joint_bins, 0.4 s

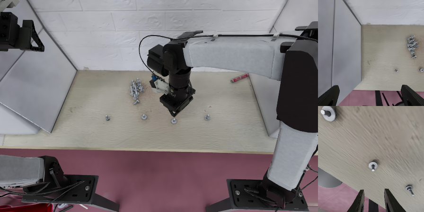R joints 47 111 88 -69 -1 -1, 240 -48 82, -3 -2 -100, 74 -67 -1, 31. L joints 14 76 98 -83 5 11, 274 360 312, 50 3 -87, 2 -100 -2, 92. Camera -83 -5 556, 59 3 -81, 3 -100 -2

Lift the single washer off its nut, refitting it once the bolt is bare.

128 132 119 141 128 128 90 128 128 128 128 128 128 255
